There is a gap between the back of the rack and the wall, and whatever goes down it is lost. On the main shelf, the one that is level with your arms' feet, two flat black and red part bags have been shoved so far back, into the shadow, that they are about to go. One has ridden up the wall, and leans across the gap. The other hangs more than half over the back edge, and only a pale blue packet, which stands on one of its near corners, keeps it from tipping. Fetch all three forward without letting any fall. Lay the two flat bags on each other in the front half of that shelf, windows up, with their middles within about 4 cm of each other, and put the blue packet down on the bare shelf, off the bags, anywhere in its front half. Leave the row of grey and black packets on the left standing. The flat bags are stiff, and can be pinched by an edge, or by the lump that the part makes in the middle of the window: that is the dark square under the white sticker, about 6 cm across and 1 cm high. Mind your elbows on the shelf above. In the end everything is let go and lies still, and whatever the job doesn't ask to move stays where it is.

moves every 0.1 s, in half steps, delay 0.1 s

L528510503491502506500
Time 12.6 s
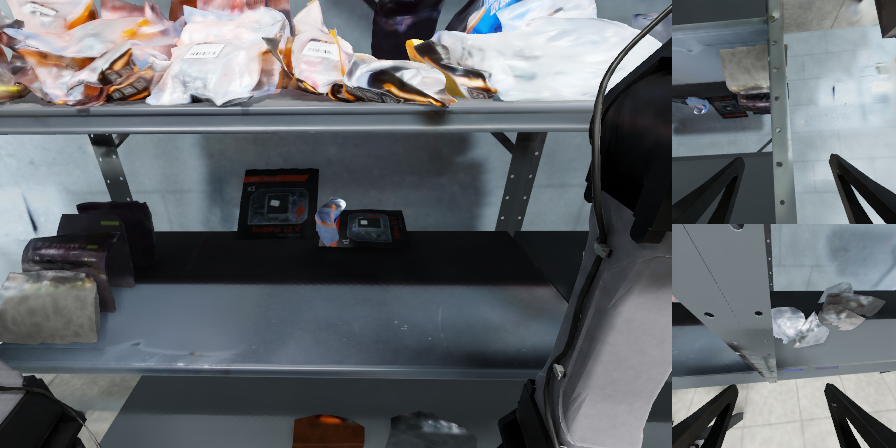C528 R614557323510555583599496490092 L358553329500553585400495503092

L556522505480502510500
L562520507479502511500
L568514507475502519500
L565518507475502523500
L574532509472502524500
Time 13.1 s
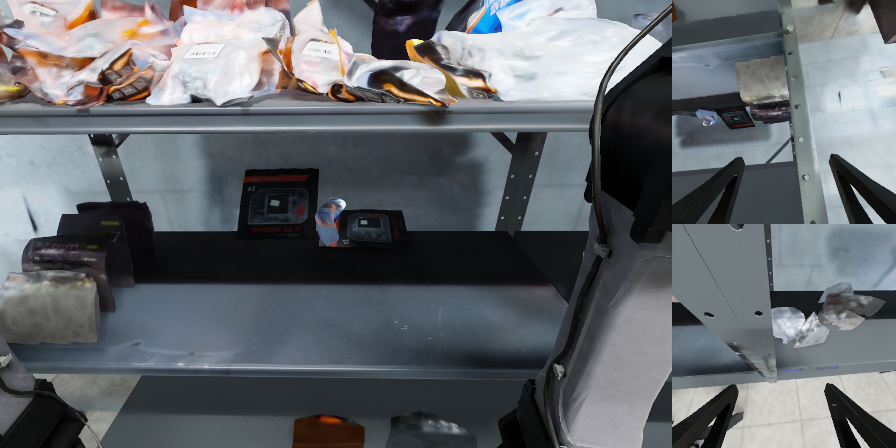C528 R615557323510555583599496490092 L369558330499562579401490506092

L548522504478500519500
L541522506480500523500
L543530510482502524500
L561538516481506528500
L563532520484510533500
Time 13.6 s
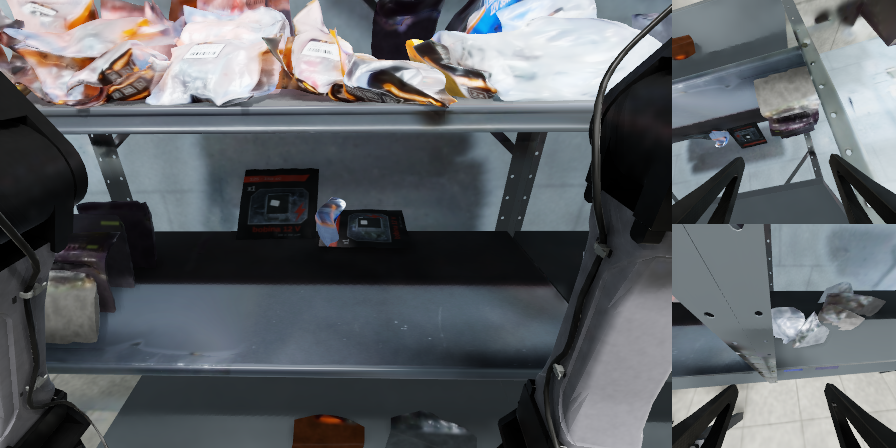C528 R615557323510555583599496490092 L386565334496572569403479516092

L554532521488512536500
L540530523490512533500
L538530526494514534500
L536526532500518536500
L522518527503512530500
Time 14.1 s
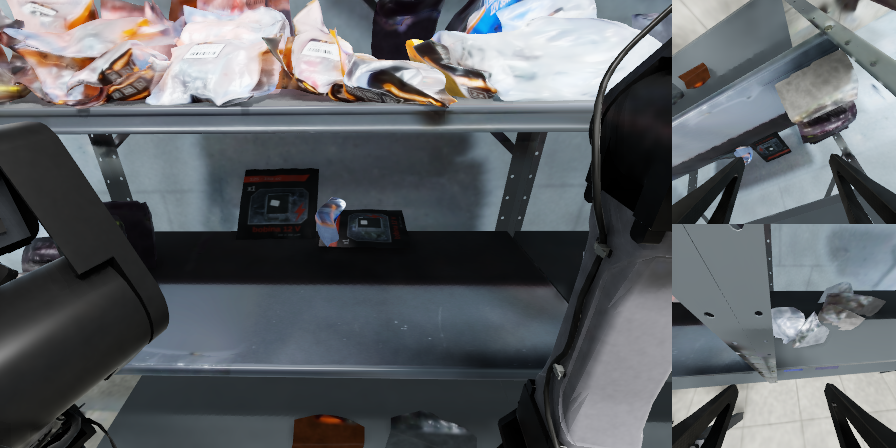C528 R615557323510555583599496490092 L402573339495575566413464534092

L521516531507514530500
L524514538510518533500
L517512533510516530500
L518506539513516530500
L520504546517518531500
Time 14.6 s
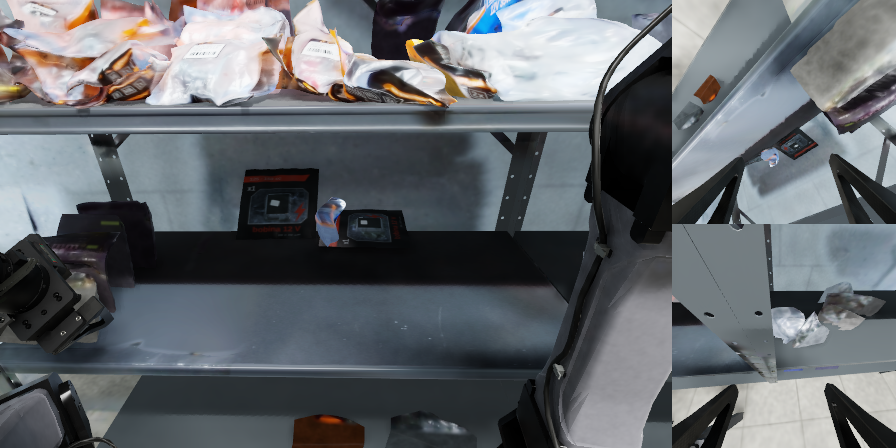C528 R615557323510555583599496490092 L412579344498574567426453549092

L517500541517516528500
L519496545519516527500
L521492551522516527500
L524492548522516524500
L528488552523514525500
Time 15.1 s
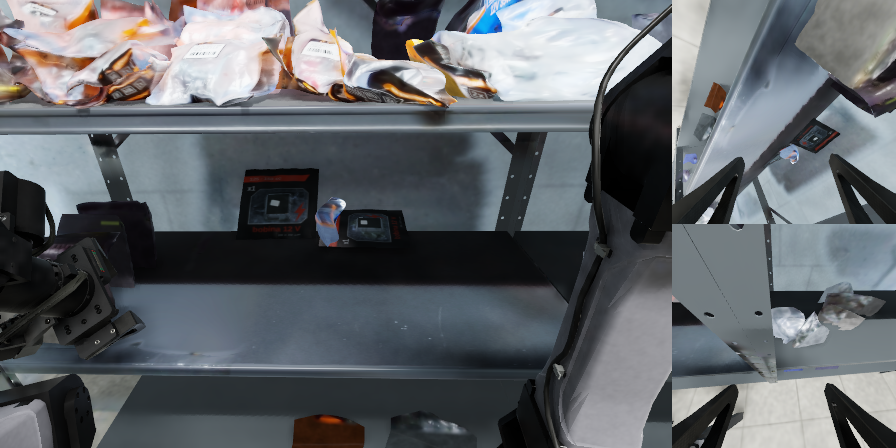C528 R615557323510555583599496490092 L423585349506573568444446563092

L532484557528514526500
L533480556526514525500
L533482556526512525500
L538478559526510525500
L540478556526510522500
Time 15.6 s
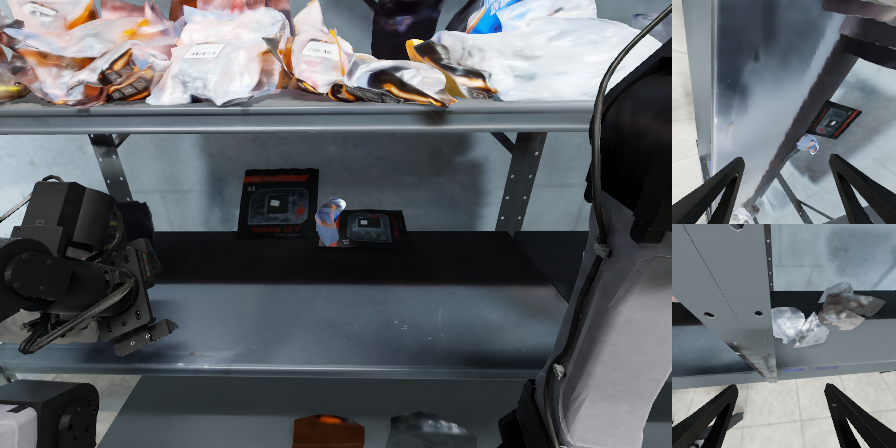C528 R615557323510555583599496490092 L434588354510571570465437569092

L546474555529510525500
L550470556531508526500
L551470552532508524500
L555466553533506523500
L559458555536504522500
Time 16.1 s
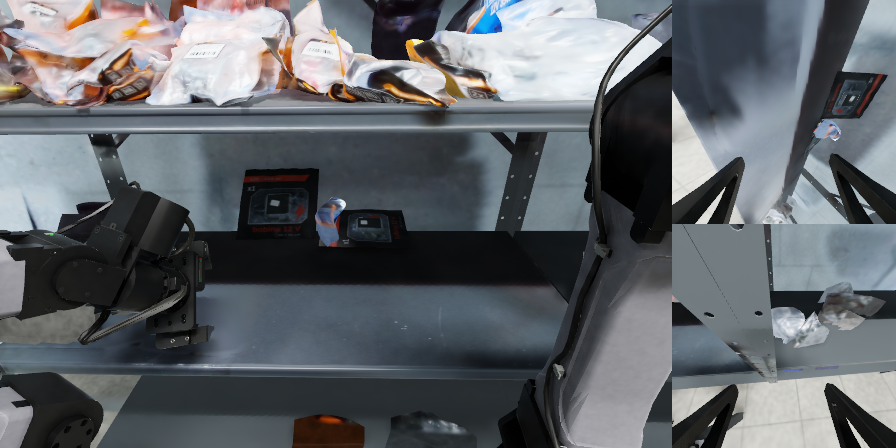C528 R615557323510555583599496490092 L447590359512570571490430571092

L558456552537504521500
L567448554540504520500
L575434557543504520500
L577426557545506517500
L580428554545504517500
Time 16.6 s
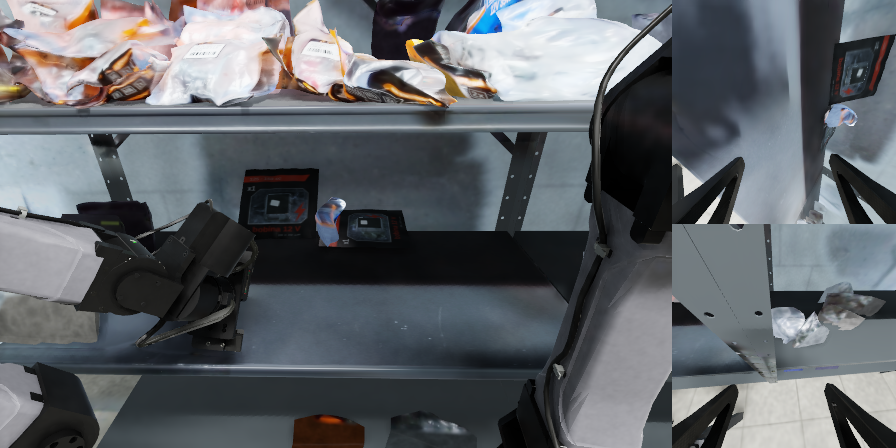C528 R615557323510555583599496490092 L461594362508567574513426565092

L581436549545504520500
L580440544541502519500
L582438540543502520500
L584438539543500520500
L582442535541500519500
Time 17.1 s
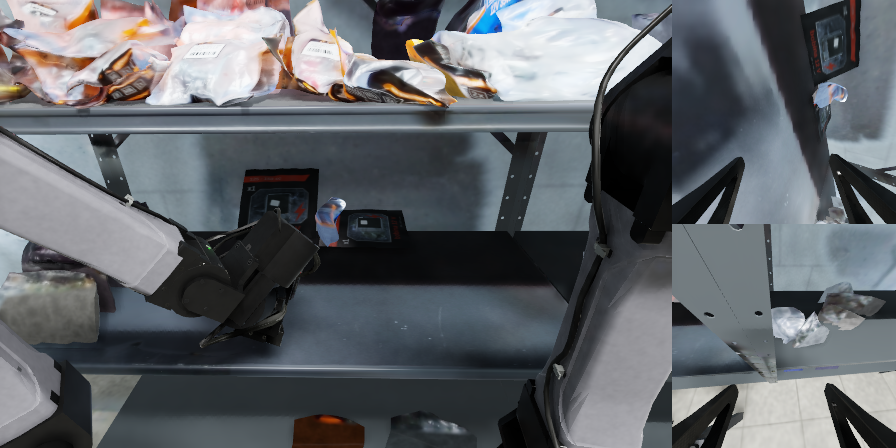C528 R615557323510555583599496490092 L477592366506556583533421552092

L581446532541498522500
L582448530541498522500
L581450526541498522500
L582452525539496522495
L581452522540494523495
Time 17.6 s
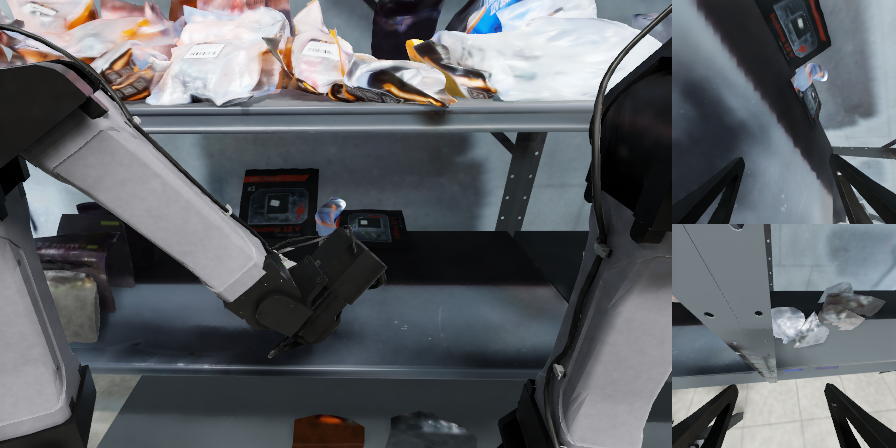C528 R615557323510555583599496490092 L495591369503542591551421535091

L583454520537492524500
L582458518536490525500
L579460518535488527500
L578464517535488527500
L576468516533486530500
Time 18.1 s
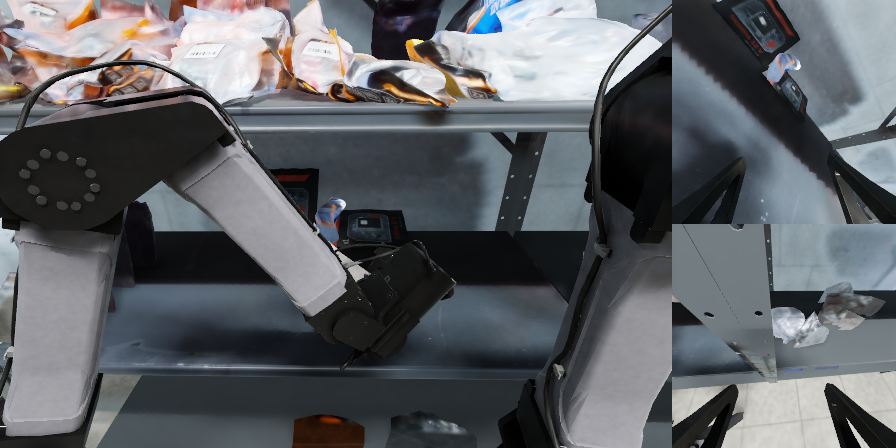C528 R615557323510555583599496490092 L514589372499527596565427521089

L576470516531484532500
L578470517528482532500
L574474522524482534495
L569480528520480536495
L559482528516480535500
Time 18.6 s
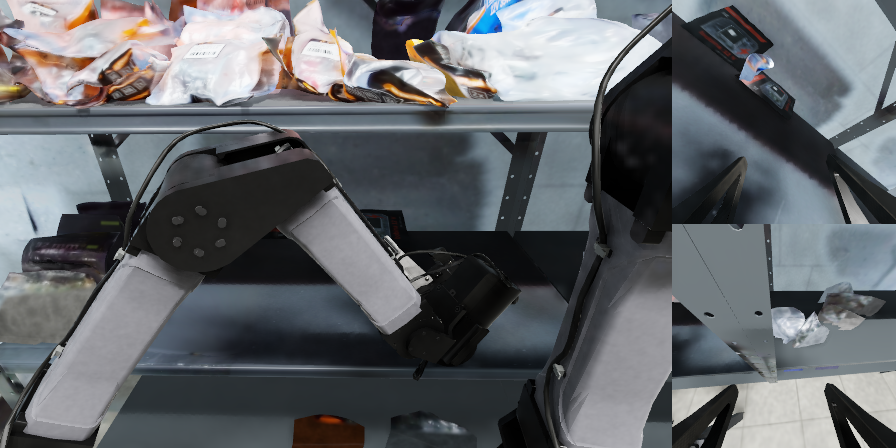C528 R615557323510555583599496490092 L532589377491513599578439515084

L546488545511482539500
L534492561504482544500
L519494560502484540500
L500496576498486539500
L485502582493492542500
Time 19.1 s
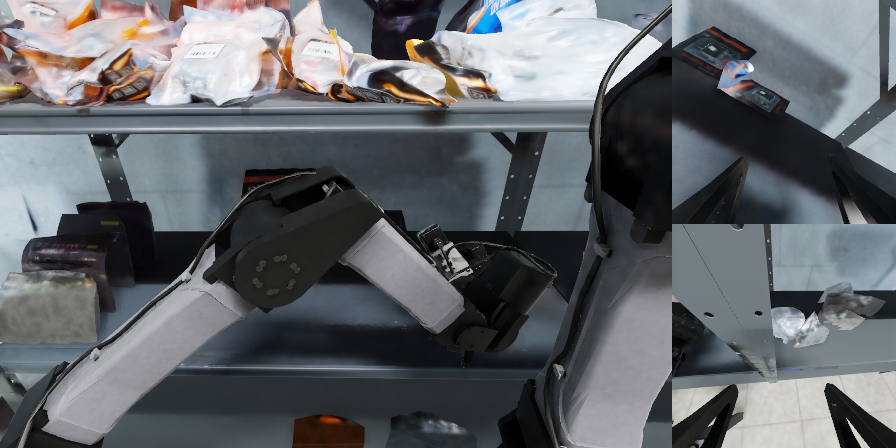C528 R615557323510555583599496490092 L542589386485508598588457517084

L485504582492496540500
L484510586486502537500
L484514586485506536500
L488516581483510532500
L483520578480512533495
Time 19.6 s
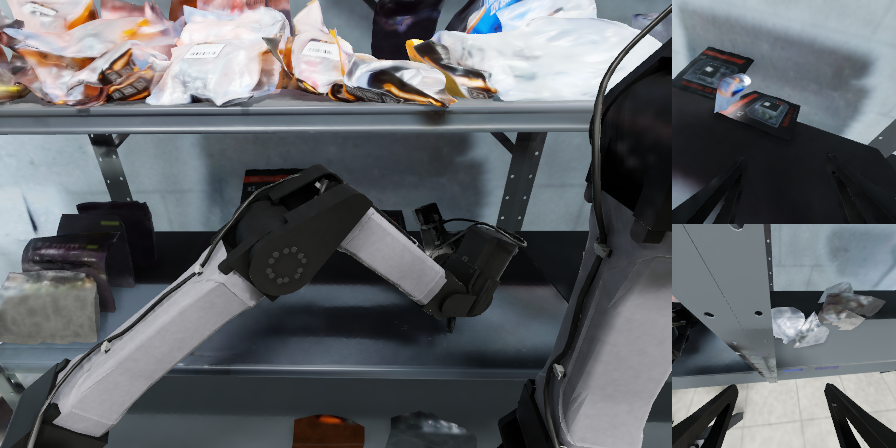C528 R615557323510555583599496490092 L537590402481512597595478521084

L483524568481512531495
L485524559482512527500
L491520548486510522500
L498514536488508516500
L500512530490508513500
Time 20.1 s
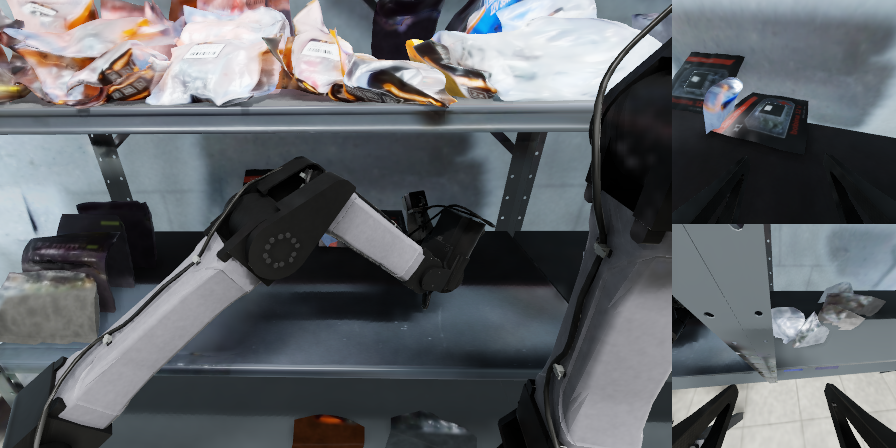C528 R615557323510555583599496490092 L533593412483519597598493518080

L499512527491506511500
L497512528493506510500
L494508528495504506500
L492508527495502506500
L493506525497502508500
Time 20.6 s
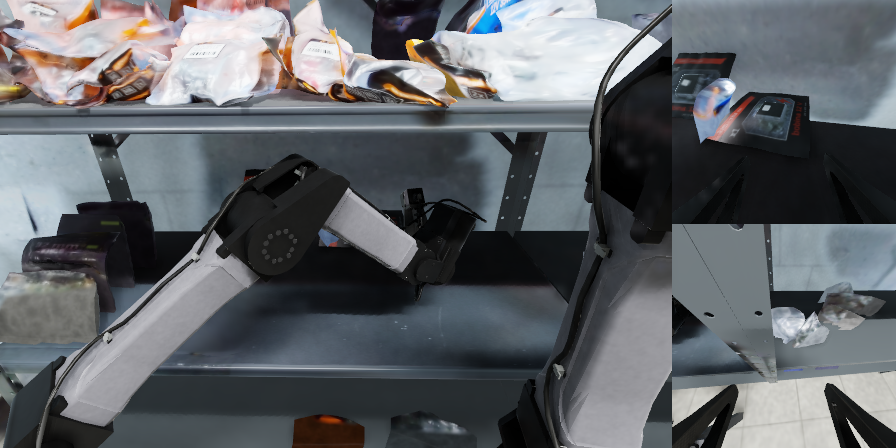C528 R615557323510555583599496490092 L531595416486523596599500515080

L496504525498502506500
L498504519
L501504516
L500502513
L501502511
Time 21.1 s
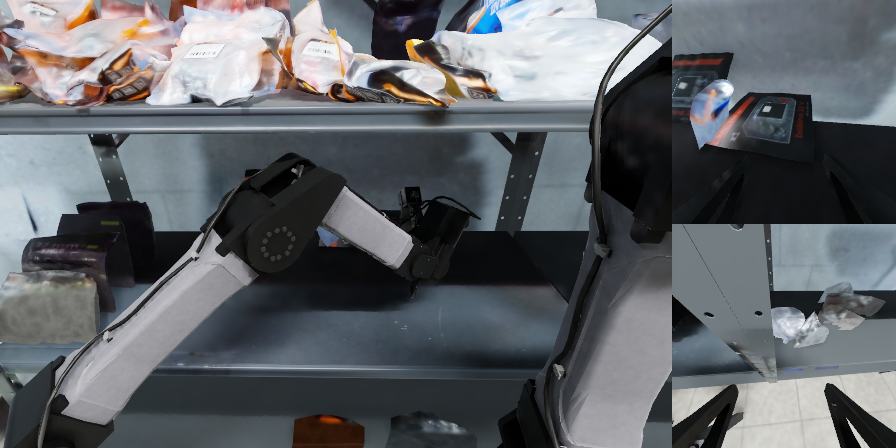C528 R615557323510555583599496490092 L531595418486525596599502513080

L501500511
L501500511
L500500510
L500498507
L500498503
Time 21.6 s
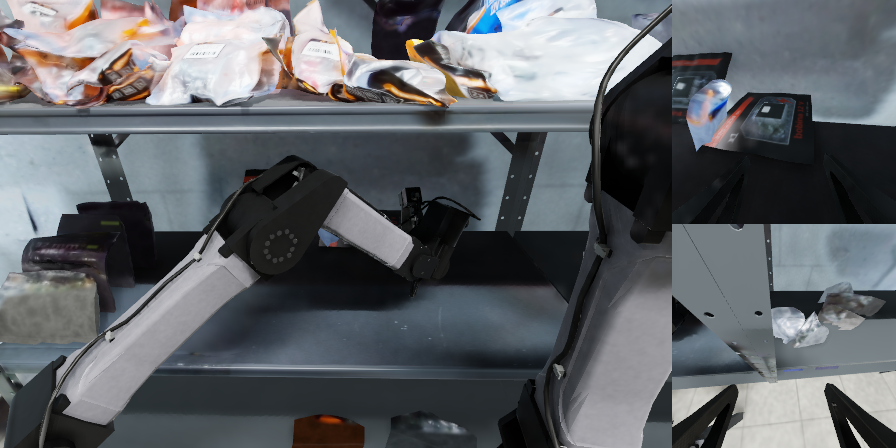C528 R615557323510555583599496490092 L531596419486524596599503514080

L502496501
hold
hold
L490504523494504498500
L480512545490506497500
L469518570484510498500
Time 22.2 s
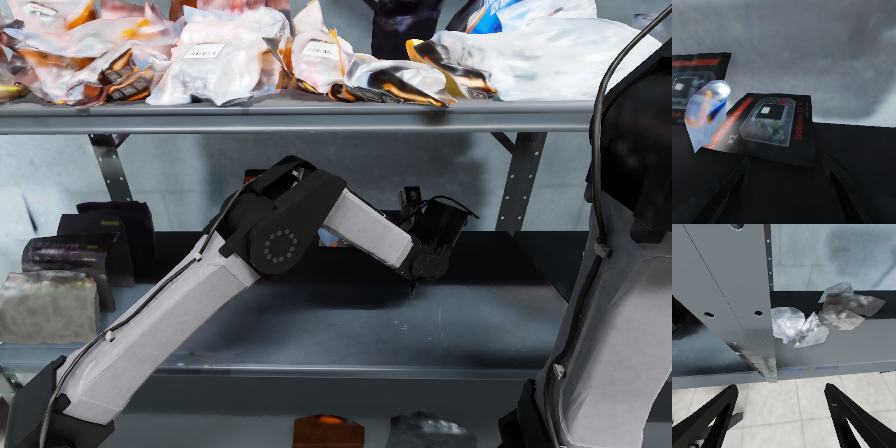C528 R615557323510555583599496490092 L530596422488526596599502512080

L461528581480512500500
L469532567479512501500
L478536559476516502500
L487536553476518502500
L494532538480516503500
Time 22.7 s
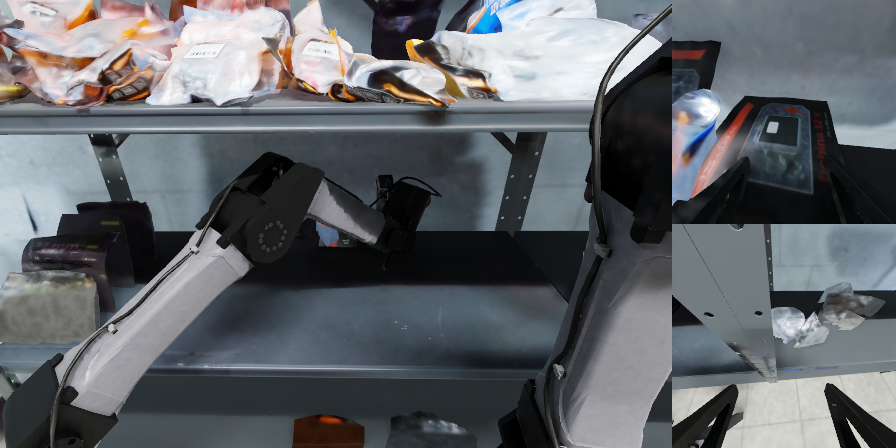C528 R615557323510555583599496490092 L522598437491534594600500510080

L494532534482514504500
L491534528482512504500
L493532530485512503500
L492530524485510503500
L494528518488508503500
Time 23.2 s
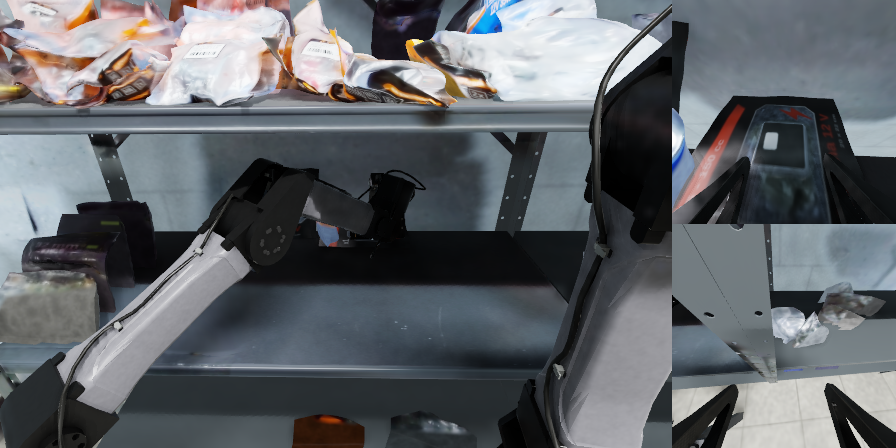C528 R615557323510555583599496490092 L519603446497542591600501503080

L497526513490506503500
L501524508492506501500
L504518505493506502500
L500516507493504502500
L498514509494504501500
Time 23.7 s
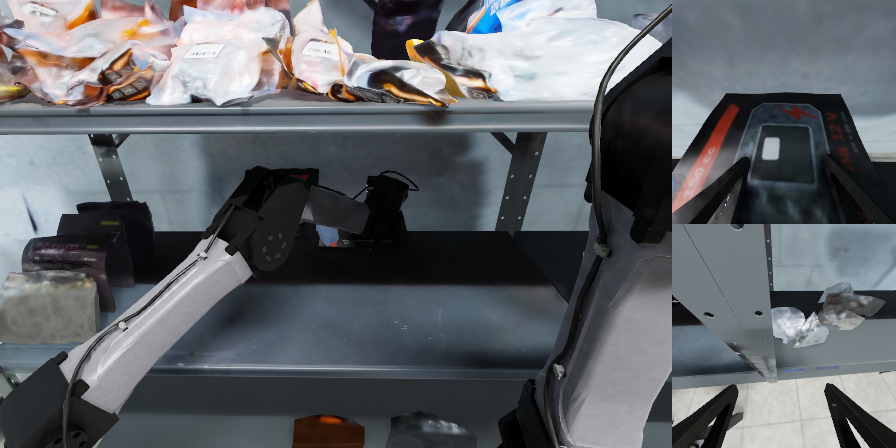C528 R615557323510555583599496490092 L519606448499546589600501501080

L496516509494502501500
L495514506
L496512502
L498512499
L498512496
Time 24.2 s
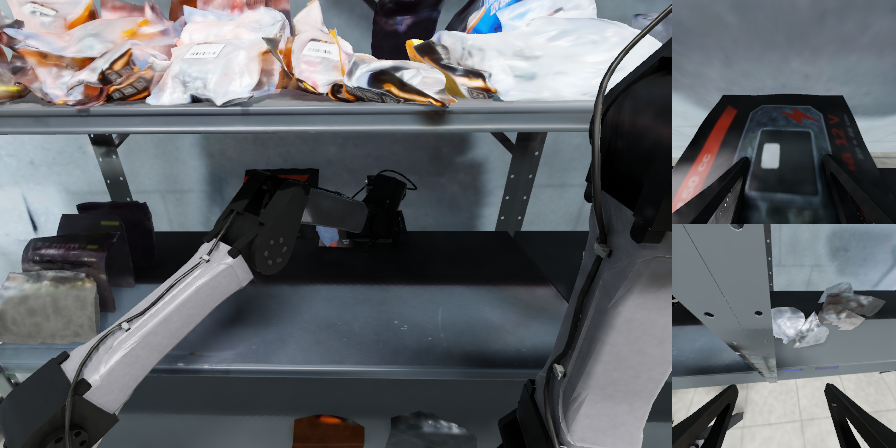C528 R615557323510555583599496490092 L519606450499546589600501500080

L497512498
L497512498
L497512498
L497512498
L497510498
L498510496
L500510497
L497510498
L497510498
L497508498
L497508498
L497508498
L497508498
L497508498
L497508498
L497508498499500502460
L498508499499500502460
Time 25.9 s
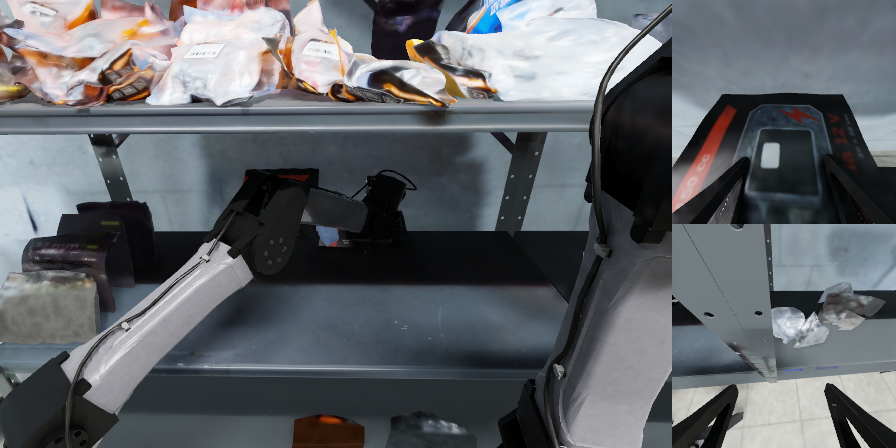C528 R615557323510555583599496490092 L518606451499546589600502501064

L504508495497502500460
L502508497497502500460
L502508497497502500460
L502508497497502500460
L507502488
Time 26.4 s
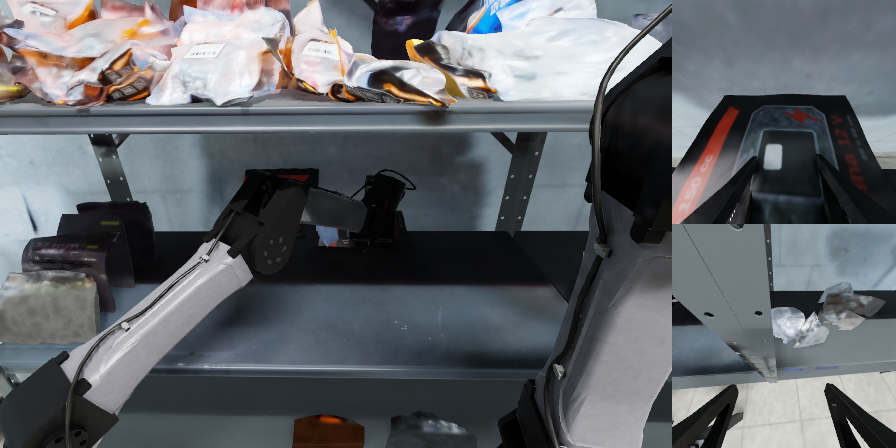C528 R615557323510555583599496490092 L518607451499547588600502500060

L511494479
L522490464
L531482450
L544482433
L563482415498502499490
L578482398
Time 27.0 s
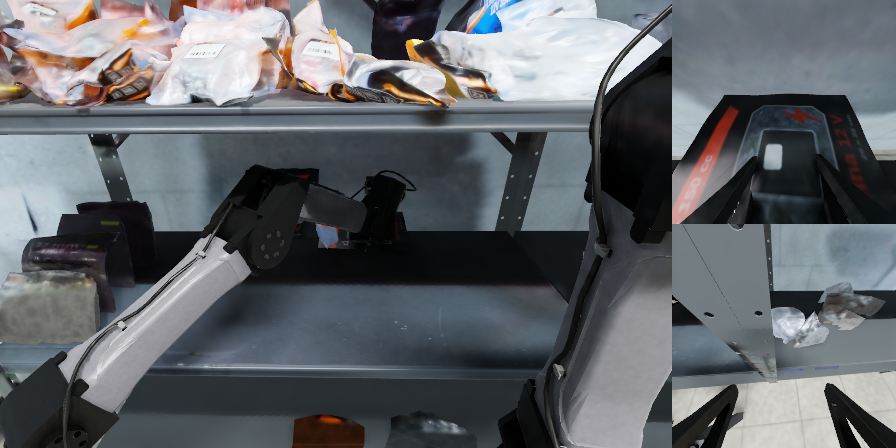C528 R615557323510555583599496490092 L518606447498547588600502501060

L590480390498506499490
L590480395500510500490
L591480394498512499490
L594478391498512499490
L594480391500514497490
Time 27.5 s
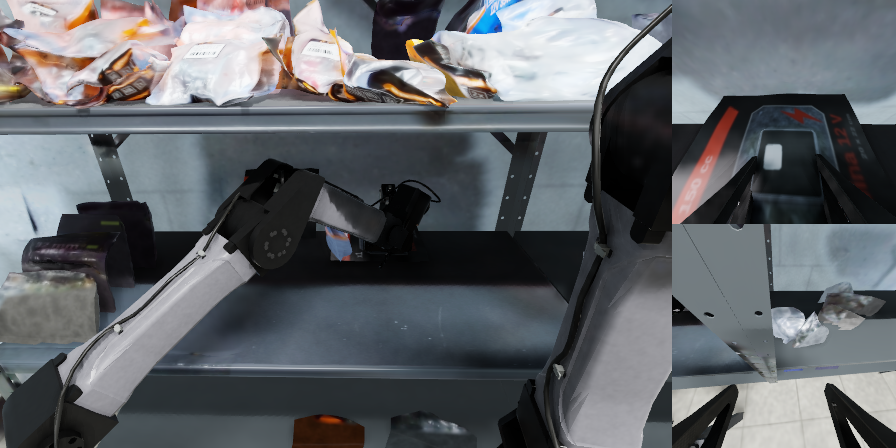C528 R615557323510555583599496490092 L526606434496547588600503502060

L594478383500514497490
L595478379500514497490
L593478382498514496490
L590478380498512496490
L586478377498512496490
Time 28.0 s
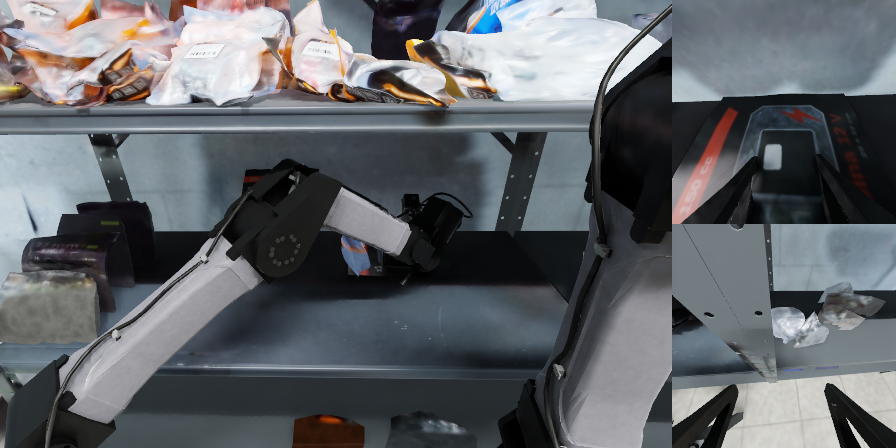C528 R615557323510555583599496490092 L535606421498546589600504500059

L581478381498512496490
L578478376498512496490
L574476373498512496490
L567476383498510496490
L561478378498510496490
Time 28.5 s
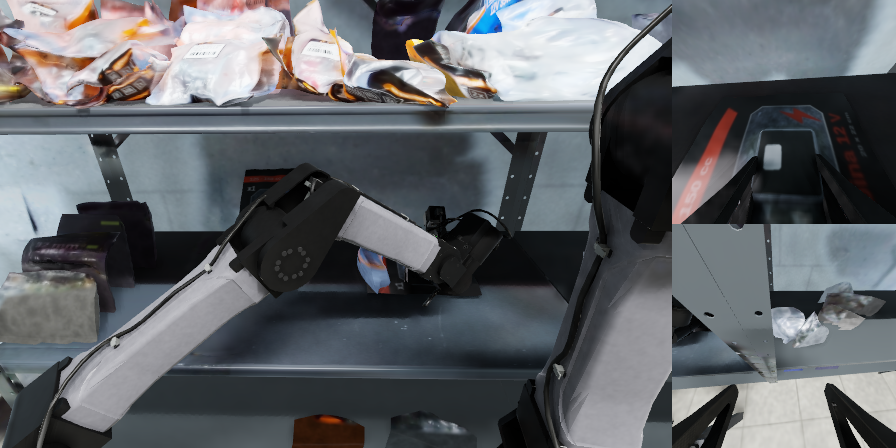C528 R615557323510555583599496490092 L545606404500546589600504498059

L556476374498510496490
L547476392496510495490
L535476391498510496490
L523478394496508495490
L518478411498508496490
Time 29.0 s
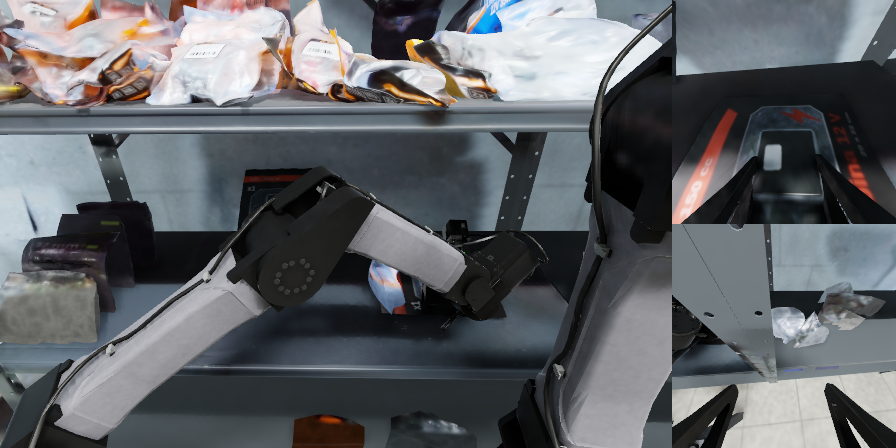C528 R615557323510555583599496490092 L549606390501546589600505497060

L509478419499506494490
L500478427499506494490
L495478434499506494490
L497482445499504494490
L498486456501504496490
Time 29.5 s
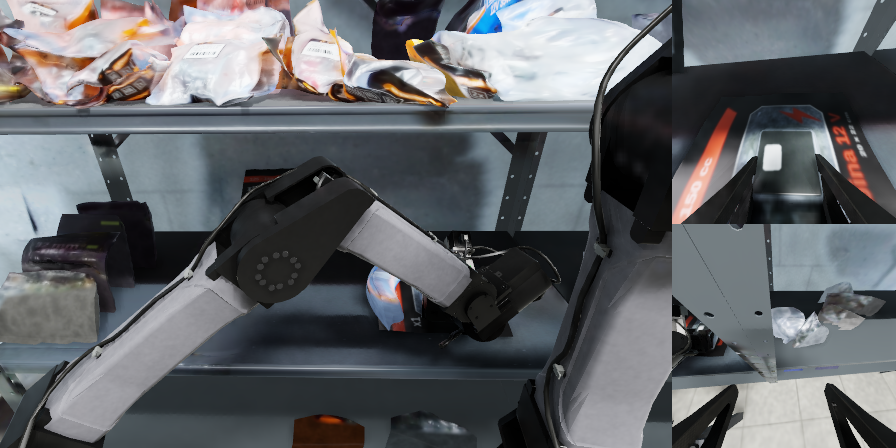C528 R615557323510555583599496490092 L547606382503547588600504495059

L498488460
L496488462
L495494464
L496498466
L493502467
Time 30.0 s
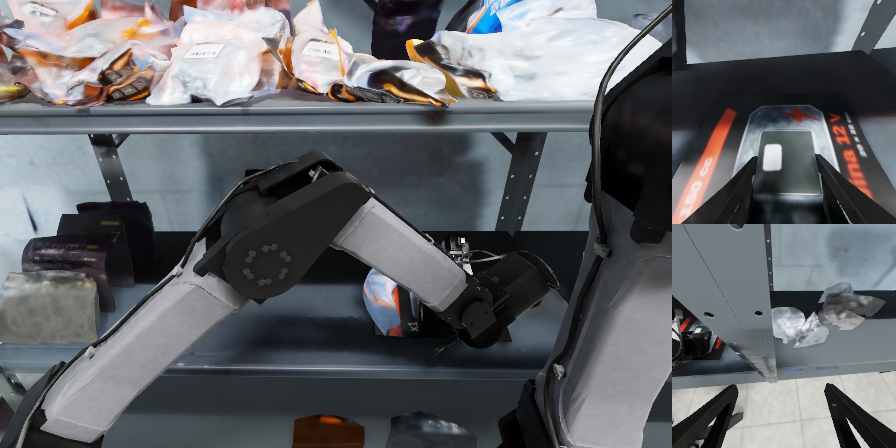C528 R615557323510555583599496490092 L546606379504547588600503494059

L494502468
L496502469
L497504470
L497502470
L497502470
L497502470
L497502470
L497502470
L497502470
L497502470
L496502472
L497502470
L497502470
L497502470499500502519
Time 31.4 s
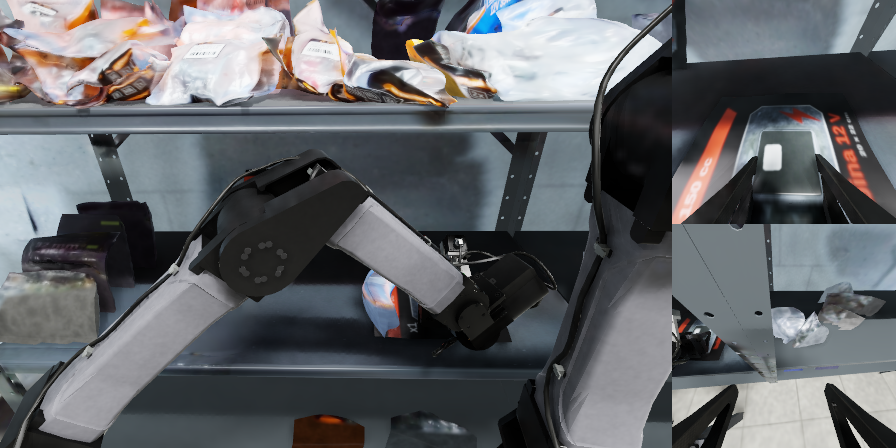C528 R615557323510555583599496490092 L546606379505547588600501494059

L497502470499500502519
L497502470499502502517
L495500481
L495498486
L497498488
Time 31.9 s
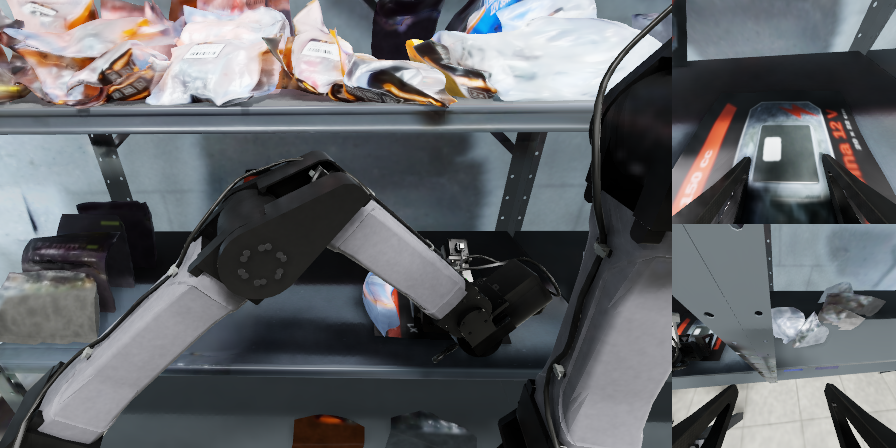C528 R615557323510555583599496490092 L546607377505546588600501494076

L501478483
L506458479
L515420477500500503500
L527386475
L518346476506496499500
L517352491510494490500
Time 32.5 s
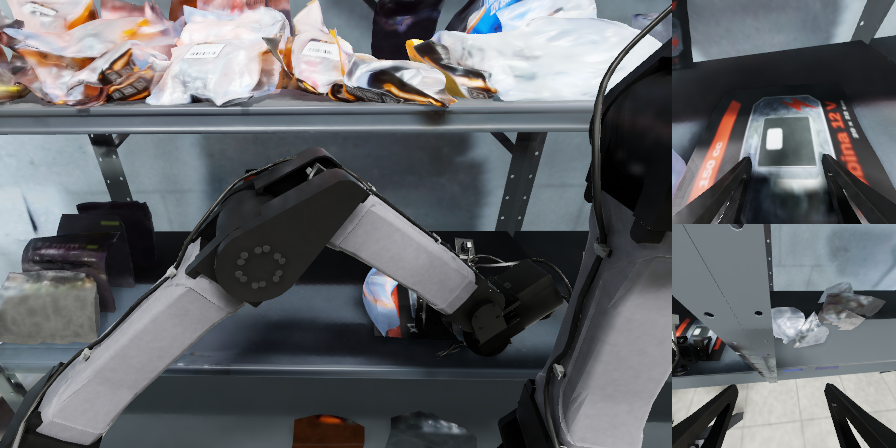C528 R615557323510555583599496490092 L546605373502550586599508493076

L497330500515488487500
L496346509518488483508
L502358514520490480508
L478366509519488479505
L454372505517486481500
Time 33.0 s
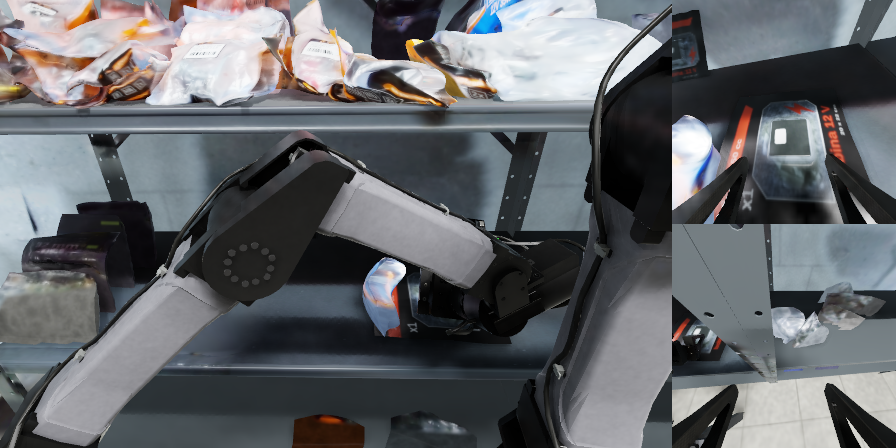C528 R615557323510555583599496490092 L545596370498553585599512494084

L430370499517482481500
L446378504520484480500
L447396500516484479506
L438414495510484480506
L424424490505484484500
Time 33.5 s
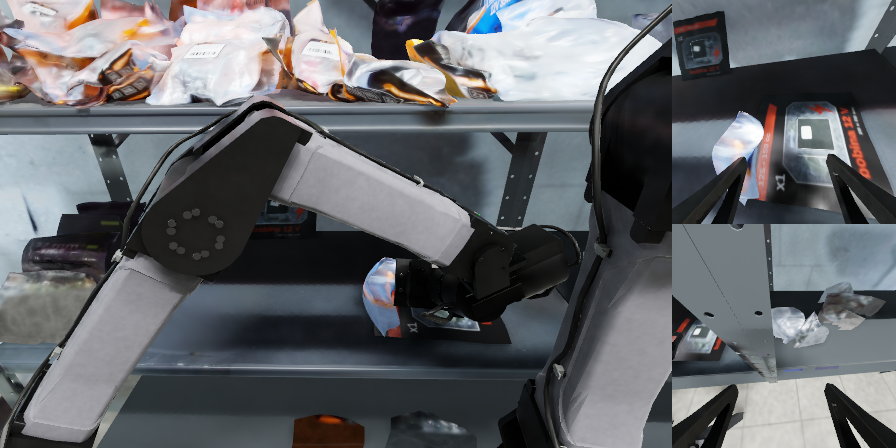C528 R615557323510555583599496490092 L533590367493555583599512500088

L448420495507488480500
L474426485501488476500
L487436477494488475500
L487446470488488476500
L495442476493490477500
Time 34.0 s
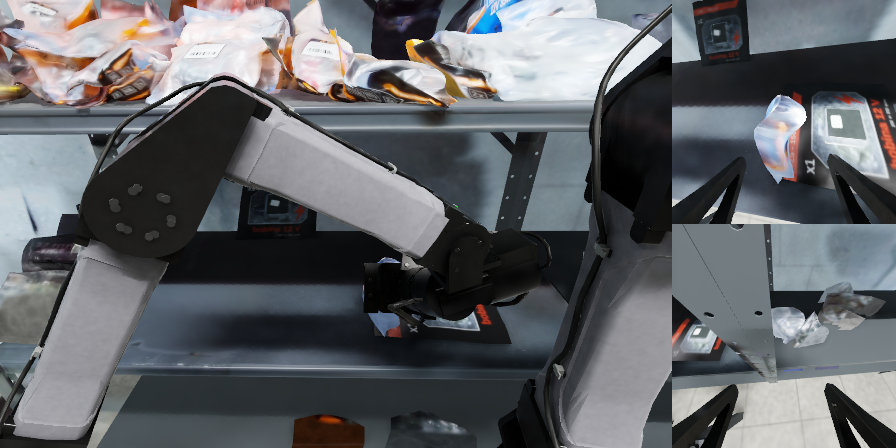C528 R615557323510555583599496490092 L521590361485562577599513508089

L505436481497490475500
L511436486499490474500
L514436488499492474500
L520434490501492476500
L521432496504494475500
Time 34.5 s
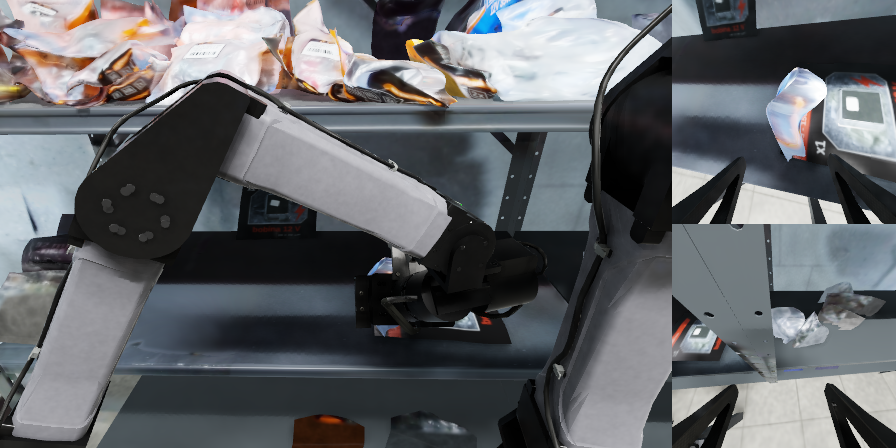C528 R615557323510555583599496490092 L517593356482570569598513513089

L524434498505494476500
L522440497504494478500
L524442498503494480500
L526442502506496479500
L525444507509498482500
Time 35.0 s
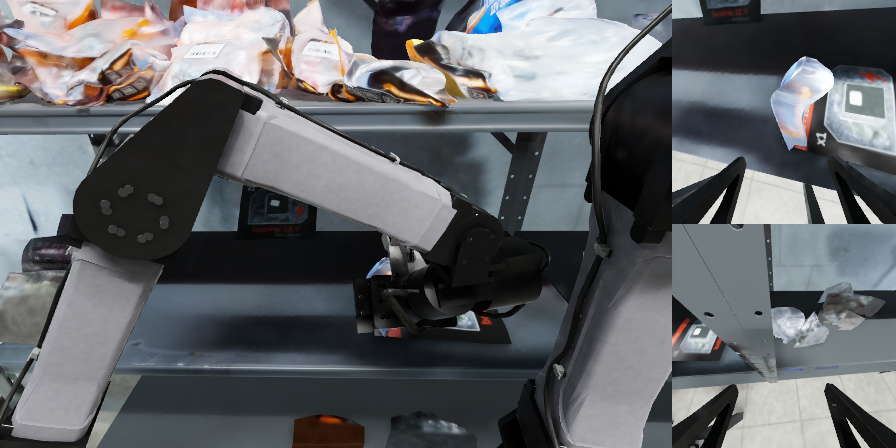C528 R615557323510555583599496490092 L517592353481574565598510517089

L523446510509500484500
L524446511512502484500
L526444512512502484500
L526444512512502484500
L523446513512502484500
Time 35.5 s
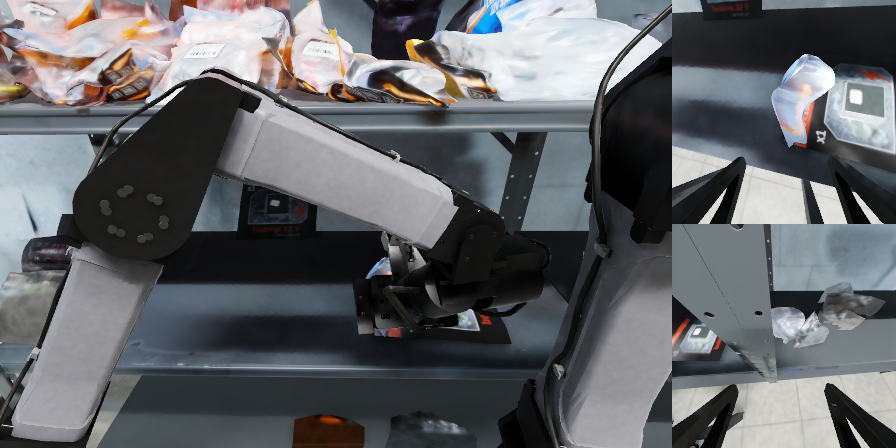C528 R615557323510555583599496490092 L518591353481574564598509518089

L516454512511502489500
L509464512510500493500
L507476510509500494500
L502490507
hold
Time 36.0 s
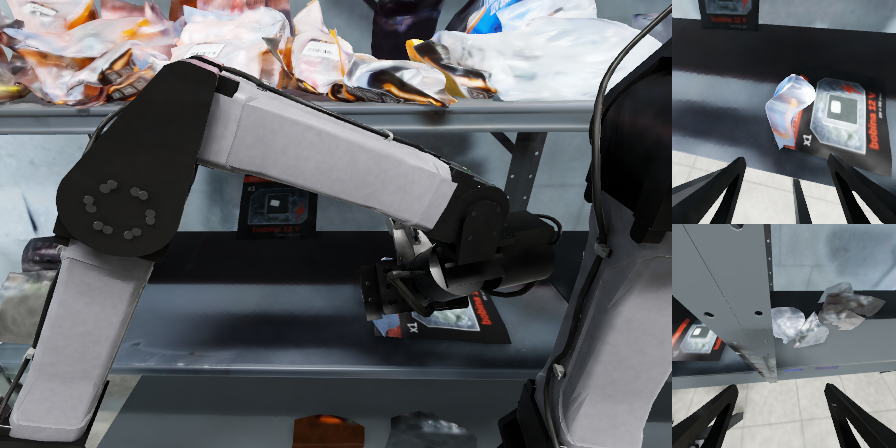C528 R615557323510555583599496490092 L520585354486572568598502518089

hold
L500504500
L500506500
L501506498
L500506500
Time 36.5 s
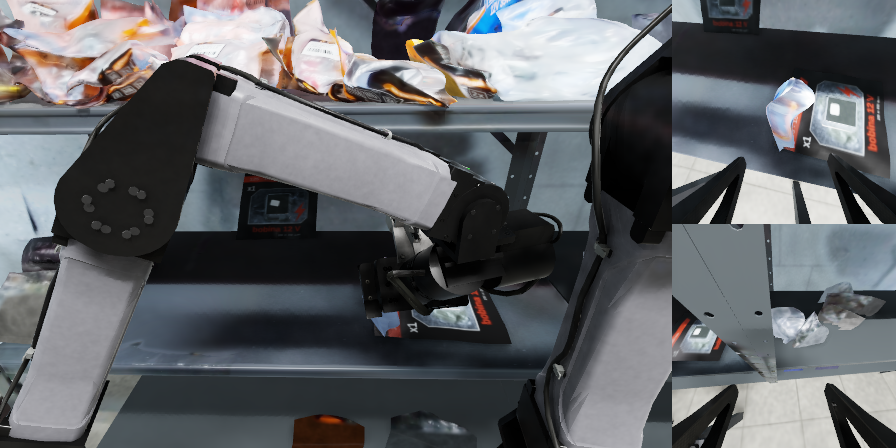C528 R615557323510555583599496490092 L520585354486571569598502518089

L498506499
L498506499
L498504499
hold
hold
